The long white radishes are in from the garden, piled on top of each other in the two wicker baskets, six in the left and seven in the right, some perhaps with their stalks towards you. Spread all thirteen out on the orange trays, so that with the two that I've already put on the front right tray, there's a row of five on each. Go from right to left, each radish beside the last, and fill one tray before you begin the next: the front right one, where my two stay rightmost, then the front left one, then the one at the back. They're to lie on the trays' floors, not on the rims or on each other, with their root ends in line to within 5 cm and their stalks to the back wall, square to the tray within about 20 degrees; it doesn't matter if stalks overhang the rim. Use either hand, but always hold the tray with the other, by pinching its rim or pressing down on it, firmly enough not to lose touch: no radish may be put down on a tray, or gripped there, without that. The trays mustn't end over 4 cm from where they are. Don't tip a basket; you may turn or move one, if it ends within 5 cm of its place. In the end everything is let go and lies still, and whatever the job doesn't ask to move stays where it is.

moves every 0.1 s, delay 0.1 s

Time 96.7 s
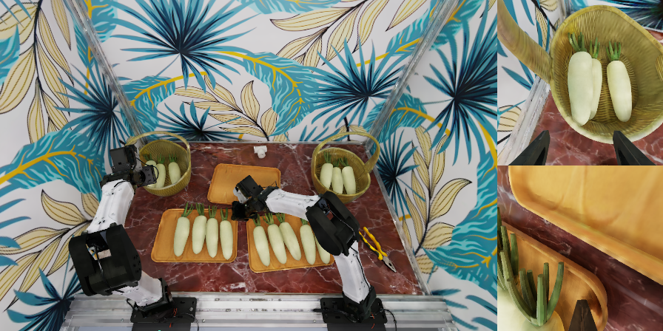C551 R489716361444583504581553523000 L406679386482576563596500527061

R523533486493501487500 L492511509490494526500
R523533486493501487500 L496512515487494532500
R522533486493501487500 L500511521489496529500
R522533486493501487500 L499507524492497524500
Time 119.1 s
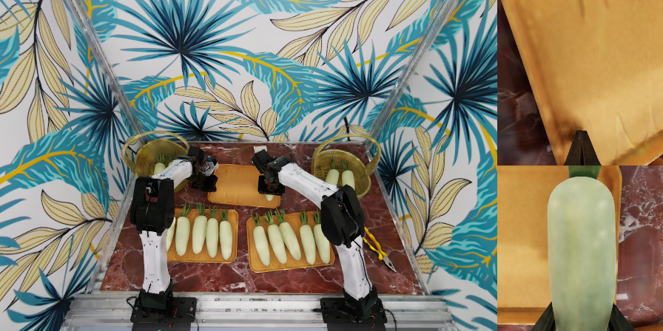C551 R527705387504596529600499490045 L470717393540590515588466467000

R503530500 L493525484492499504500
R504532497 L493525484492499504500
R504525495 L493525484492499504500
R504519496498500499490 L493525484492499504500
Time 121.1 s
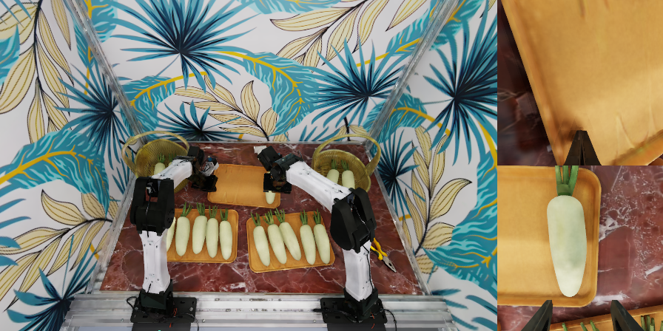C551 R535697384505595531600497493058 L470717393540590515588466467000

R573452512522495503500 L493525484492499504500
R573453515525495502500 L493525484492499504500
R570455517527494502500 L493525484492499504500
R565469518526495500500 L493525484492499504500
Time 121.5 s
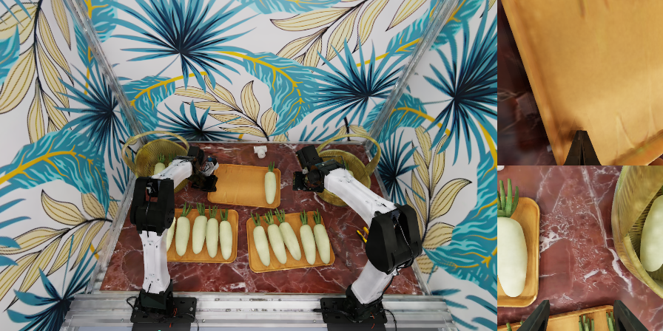C551 R559690384505590542600498492061 L470717393540590515588466467000

R561481518524496498500 L493525484492499504500
R546489517520498498500 L493525484492499504500
R535490515517498498500 L493525484492499504500
R519485513514499500500 L493525484492499504500
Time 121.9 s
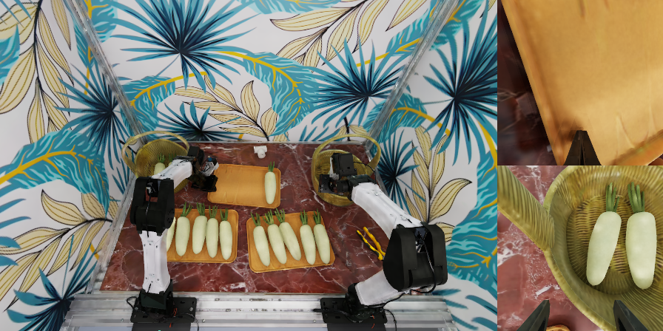C551 R586690385510582556599496488061 L470717393540590515588466467000

R509481510512500502500 L493525484492499504500
R501478509510500502500 L493525484492499504500
R498478507509499502500 L493525484492499504500
R496480506508499502500 L493525484492499505500
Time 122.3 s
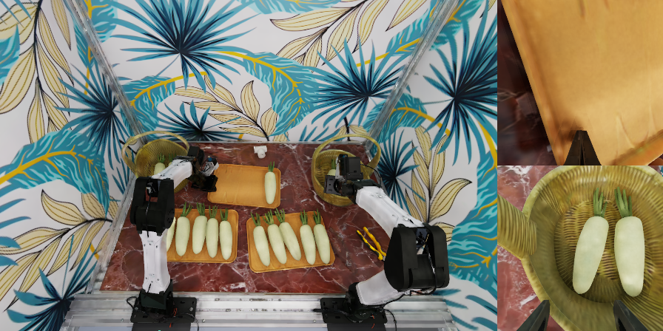C551 R590691386511580559599496487061 L470717393540590515588466467000

R496480505507499502500 L493525484492499505500
R496480505507499502500 L493525484492499504500
R496481504507499502500 L493525484492499504500
R497483504506499502500 L493525484492499504500
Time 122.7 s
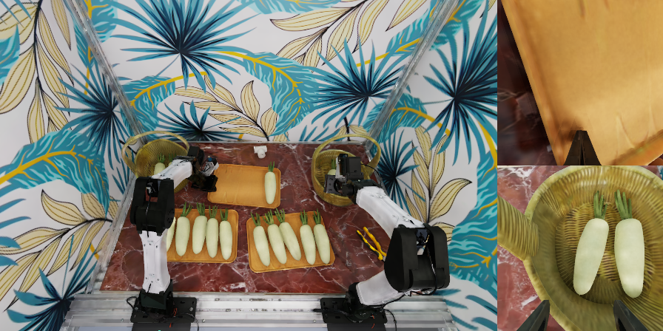C551 R590691386510579560599496488061 L470717393540590515588466467000

R498488504505499501500 L493525484492499504500
R498496502 L493525484492499504500
L493525484492499504500
L493525484492499504500
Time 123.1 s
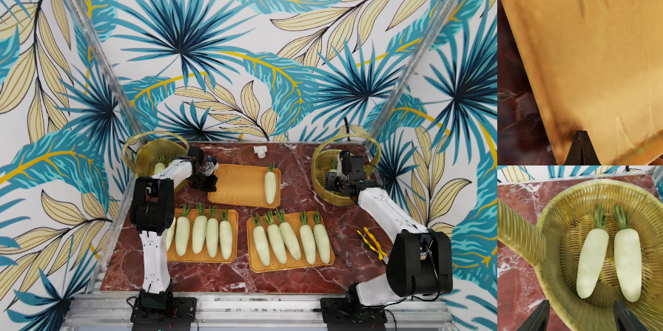C551 R589686387509576565599499488061 L470717393540590515588466467000

R501502499 L493525484492499504500
R501502499 L493525484492499504500
L493525484492499504500
L493525484492499504500
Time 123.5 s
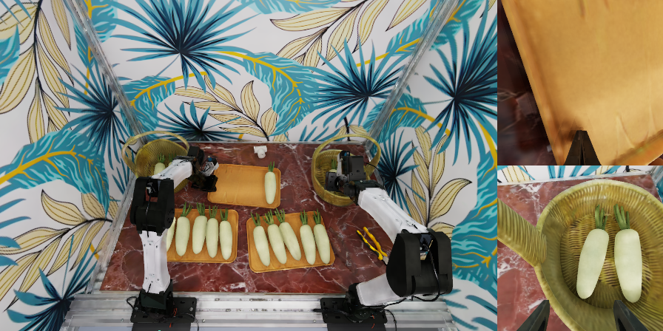C551 R589686387509576565599499488061 L470717393540590515588466467000

L493525484492499504500
R503505502497506503506 L493525484492499504500
R506510503494512507506 L493525484492499504500
R509519509490519511500 L493525484492499504500
R513526514486524514500 L493525484492499504500
R516531518483521513500 L493525484492499504500
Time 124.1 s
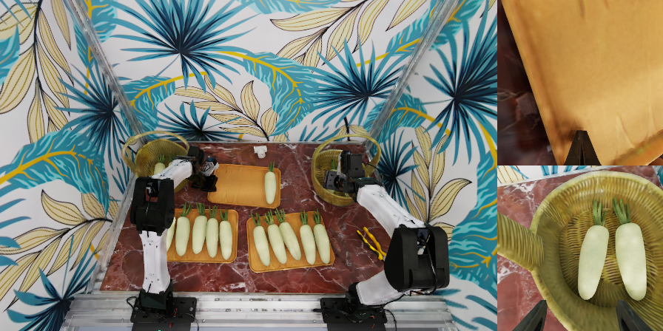C551 R589688388509578562598503482066 L470717393540590515588466467000

R516534519480517512500 L493525484492499504500
R513534520482509509500 L493525484492499504500
R510535521484502506500 L493525484492499504500
R506536514489500504500 L493525484492499504500
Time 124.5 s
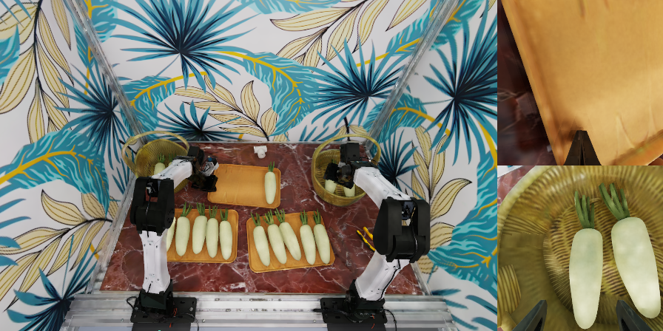C551 R595697399509588547593510464066 L470717393540590515588466467000

R503535512494500502500 L493525484492499504500
R501535507496500500500 L493525484492499504500
R501533509 L493525484492499504500
R501529505 L493525484492499504500
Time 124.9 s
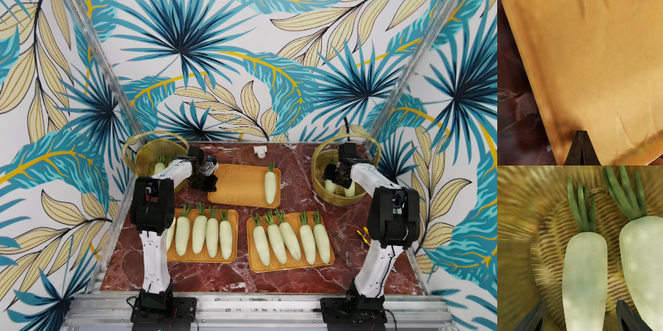C551 R596705402507590542592510463066 L470717393540590515588466467000

R501526500496500500500 L493525484492499504500
R501519498496500500500 L493525484492499504500
R501514498497500500500 L493525484492499504500
R500513498497500500500 L493525484492499504500
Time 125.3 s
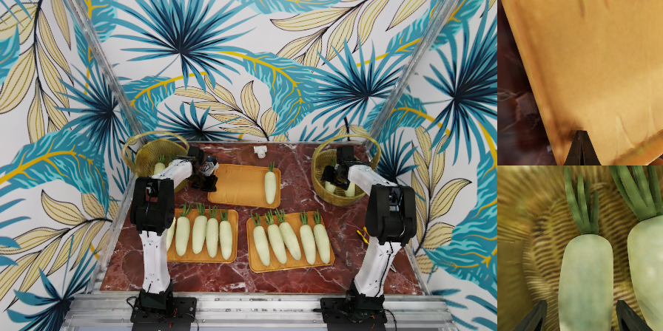C551 R596710404507590543592510463066 L470717393540590515588466467000

R500513497496500500500 L493525484492499504500
R500513497496500500500 L493525484492499504500
R500514496496500500500 L493525484492499504500
R500512496496500500500 L493525484492499504500
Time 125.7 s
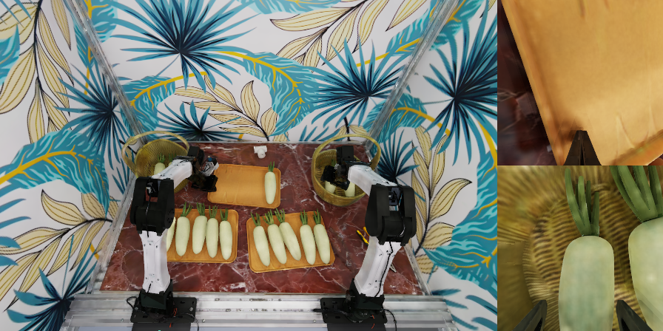C551 R596711404507590543592510463066 L470717393540590515588466467000

R500507497 L493525484492499504500
R500503498 L493525484492499504500
L493525484492499504500
L493525484492499504500
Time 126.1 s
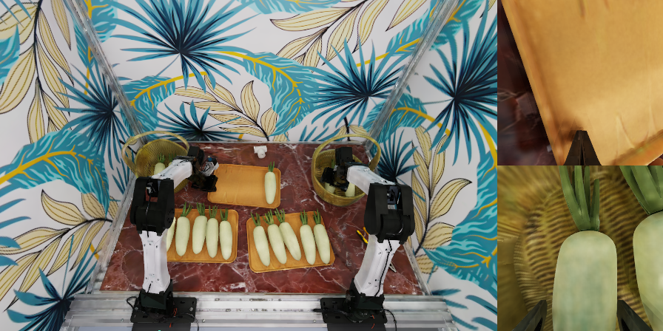C551 R596713403507591541592509463066 L470717393540590515588466467000

L493525484492499504500
L493525484492499504500
L493525484492499504500
R501498502 L493525484492499504500
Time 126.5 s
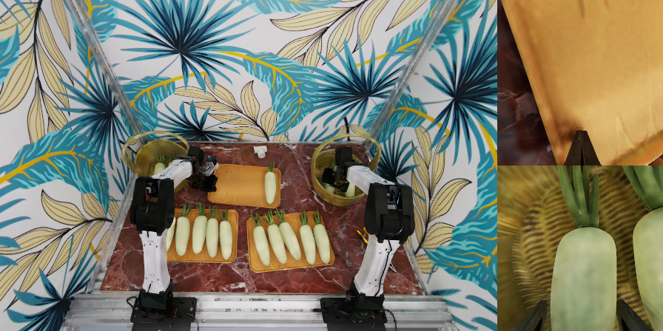C551 R596714403507592540592509463066 L470717393540590515588466467000

R501498502 L493525484492499504500
R500498502 L493525484492499504500
R501498502501500500462 L493525484492499504500
R500498502501500500462 L493525484492499504500
R501498502501500500478 L493525484492499504500
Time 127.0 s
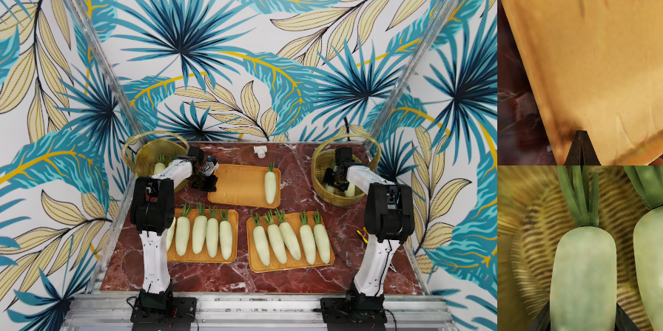C551 R596714403507592539592509463050 L470717393540590515588466467000

R501498502501500500480 L493525484492499504500
R501498502501500500480 L493525484492499504500
R500498501501500500480 L493525484492499504500
R502490504506500500490 L493525484492499504500
R503482507511500500490 L493525484492499504500
R506468507518500501490 L493525484492499504500
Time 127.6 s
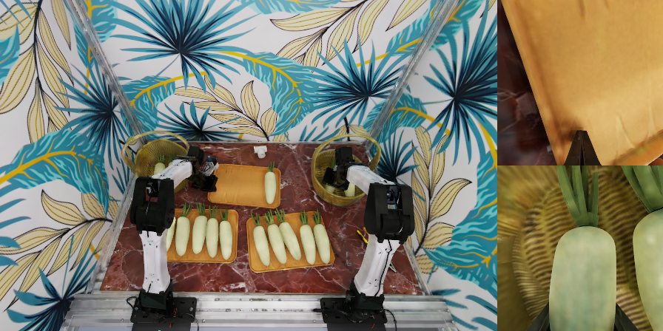C551 R597714403507591540592509463050 L470717393540590515588466467000

R509454506523501501490 L493525484492499504500
R510442504526502501490 L493525484492499504500
R510437504527503501490 L493525484492499504500
R508439498524504502490 L493525484492499504500
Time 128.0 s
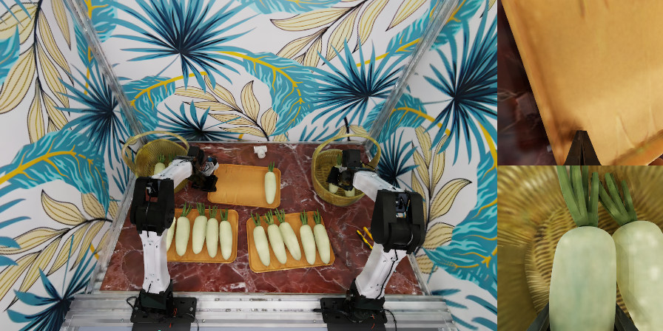C551 R599707402507585551592514463050 L470717393540590515588466467000

R506443492520506503490 L493525484492499504500
R503447486515506505490 L493525484492499504500
R500450482512505505490 L493525484492499504500
R493458476505503506490 L493525484492499505500
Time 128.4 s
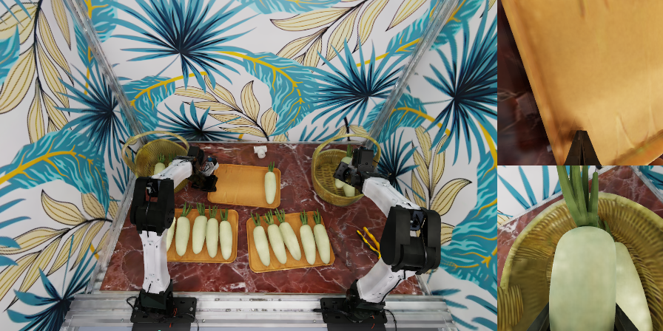C551 R602691400509574566590522463050 L470717393540590515588466467000

R486467468497502506490 L493525484492499505500
R474479461492501506490 L493525484492499504500
R467484457491501504490 L493525484492499504500
R454484452491500503490 L493525484492499504500
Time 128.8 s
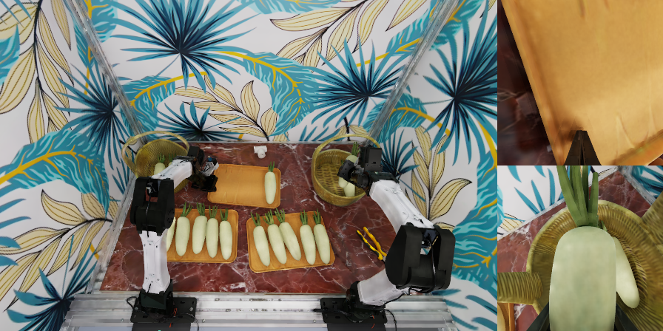C551 R599679392507574567588526461050 L470717393540590515588466467000

R451484447491501502490 L493525484492499504500
R453487445491502502490 L493525484492499504500
R455489445490502501490 L493525484492499504500
R455493453491501500490 L493525484492499504500
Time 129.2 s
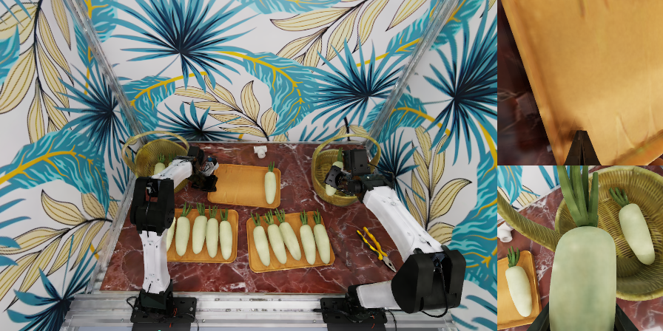C551 R581673379502579561590526464050 L470717393540590515588466467000

R453494461492500499490 L493525484492499504500
R449497479494497498490 L493525484492499504500
R446501494496495497490 L493525484492499504500
R447515513495494496490 L493525484492499504500
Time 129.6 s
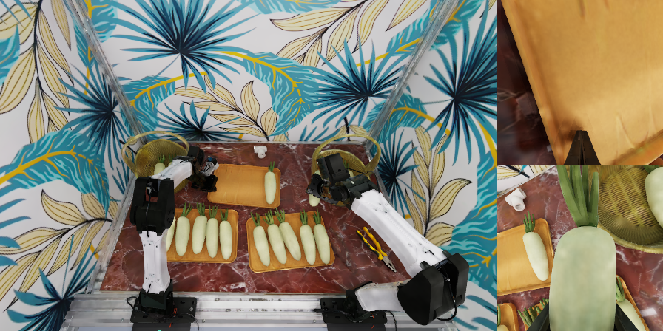C551 R562672369498584554593522470050 L470717393540590515588466467000

R448526524494493496490 L493525484492499504500
R448532532494493496490 L493525484492499504500
R445533537494492496490 L493525484492499504500
R442531538495491497490 L493525484492499504500
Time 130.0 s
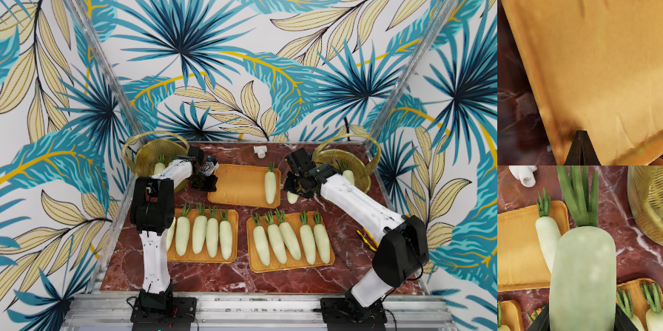C551 R544682377497589545596515477050 L470717393540590515588466467000

R441531537494491497490 L493525484492499504500
R446530530493491496490 L493525484492499504500
R450529525492491496490 L493525484492499504500
R459525518493492496490 L493525484492499504500
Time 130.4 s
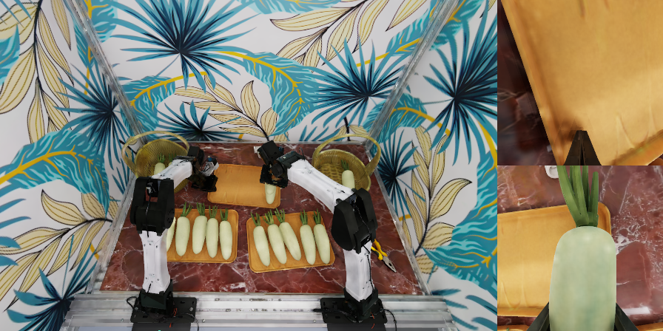C551 R525693393496591540598511484050 L470717393540590515588466467000

R467522513494494497490 L493525484492499504500
R479522505496496497490 L493525484492499504500
R487524500498497498490 L493525484492499504500
R495521493498498498490 L493525484492499504500
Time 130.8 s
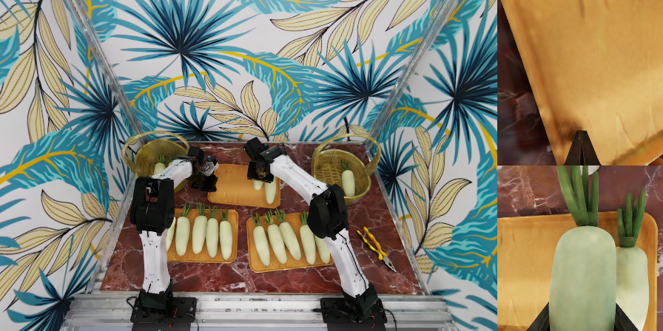C551 R515700400495593538599510489050 L470717393540590515588466467000

R497518492 L493525484492499504500
R497513492 L493525484492499504500
R496507493 L493525484492499504500
R495500495 L493525484492499504500
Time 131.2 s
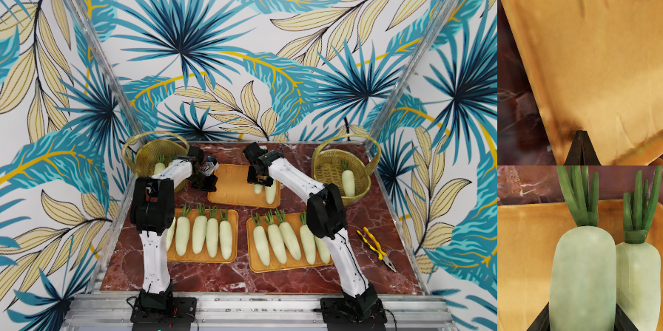C551 R516706399496593535599508489050 L470717393540590515588466467000

R495499495 L493525484492499504500
R496499494 L493525484492499504500
R496498494 L493525484492499504500
R497497495 L493525484492499504500
